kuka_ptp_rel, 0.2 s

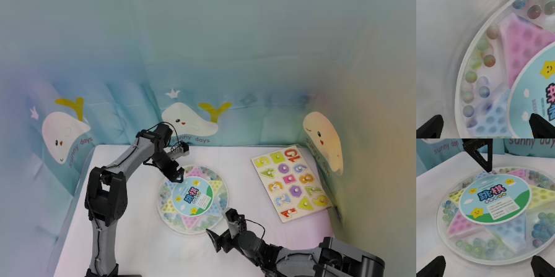R joints 62 74 6 46 16 20, 184 -58 67, 66 64 -38, 61 -76 -22, 92. L joints -19 128 105 -65 18 26, 396 117 46, -7 -29 -95, -71 -65 25, 92. Camera -81 -38 984, 57 1 -82, -1 -100 -2

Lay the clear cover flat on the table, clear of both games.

R: PTP_REL {A1 0.20, A2 0.09, A3 0.08, A4 -0.14, A5 0.41, A6 0.49}
L: PTP_REL {A1 -0.01, A2 -0.04, A3 -0.06, A4 0.06, A5 0.00, A6 -0.01}
